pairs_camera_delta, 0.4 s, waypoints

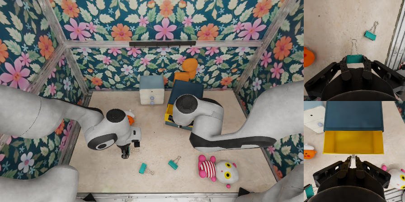R 151 118 813, 11 33 94, 96 21 -19, 14. L -135 266 827, 0 65 76, 9 76 -65, 48. Camera 889, -1 -65 -76

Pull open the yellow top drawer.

R: position x=-19 y=+51 z=-44 rotation rx=-6.1 ry=-1.4 rz=+1.3 grip=-14 | L: position x=+0 y=-1 z=+0 rotation rx=-0.1 ry=+0.1 rz=-0.1 grip=-40
